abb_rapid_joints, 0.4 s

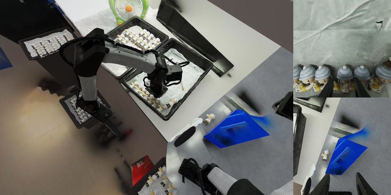R joints -13 77 99 -85 -7 -11, 272 -352 314, 46 1 -89, 0 -100 -1, 43. L joints -48 107 74 -58 0 -35, 223 65 54, 0 1 -100, -21 -98 -1, 34. Camera -84 -76 715, 37 23 -90, 53 -85 0
T_ROB_R: MoveAbsJ [-13.2,77.0,99.5,-85.4,-6.8,-11.3], vmax, fine, tool0;
T_ROB_R: g_MoveTo 42.5;
T_ROB_L: MoveAbsJ [-48.0,106.7,74.1,-57.9,0.0,-35.5], vmax, fine, tool0;
T_ROB_L: g_MoveTo 33.7;

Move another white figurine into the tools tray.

T_ROB_R: g_MoveTo 42.1;
T_ROB_L: MoveAbsJ [-48.0,107.7,71.1,-53.9,0.0,-35.4], vmax, fine, tool0;
T_ROB_L: g_MoveTo 34.4;
